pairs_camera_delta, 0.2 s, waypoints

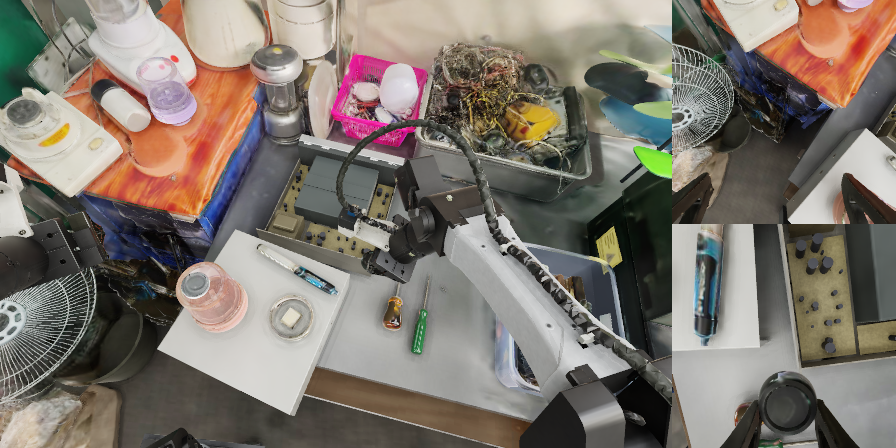R 75 67 627, -37 34 86, 42 -77 48, 39. L -365 27 452, -26 -15 96, 92 -33 20, 92. Camera 699, 1 -51 -86

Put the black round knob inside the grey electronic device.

R: position x=+5 y=-34 z=+13 rotation rx=+0.9 ry=-1.9 rz=-2.0 grip=-39 | L: position x=+0 y=+0 z=+0 rotation rx=-0.1 ry=+0.1 rz=+0.0 grip=+1
